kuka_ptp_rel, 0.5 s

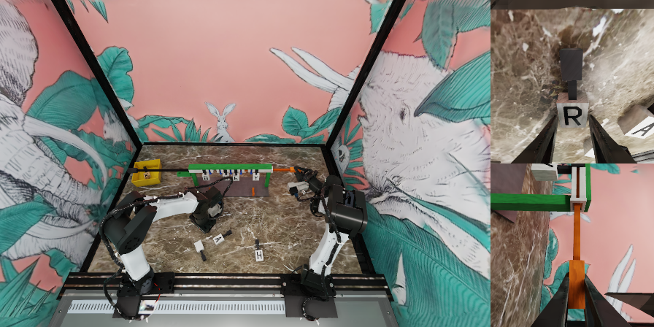R joints -17 112 41 71 -57 -90, 445 -301 160, 78 63 -1, 1 0 100, 18. L joints -44 104 59 -46 -1 0, 225 115 13, -1 2 -100, -64 -77 -1, 46. Camera -118 -55 897, 63 -1 -78, 0 -100 1

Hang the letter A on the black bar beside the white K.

R: GRIP(14.5)
L: PTP_REL {A1 -2.63, A2 -7.18, A3 3.97, A4 -8.20, A5 0.12, A6 0.37}
L: GRIP(55.5)
